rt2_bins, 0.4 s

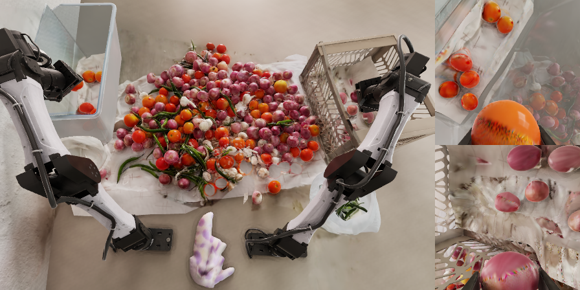R 495 -494 183, 47 -13 -87, -86 -28 -42, 48. L 449 446 253, 52 7 -85, 59 -75 30, 46. Camera 53 -13 837, 34 0 -94, 4 -100 1

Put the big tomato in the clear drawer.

0 132 125 106 133 133 131 129 137 136 93 117 139 131 133
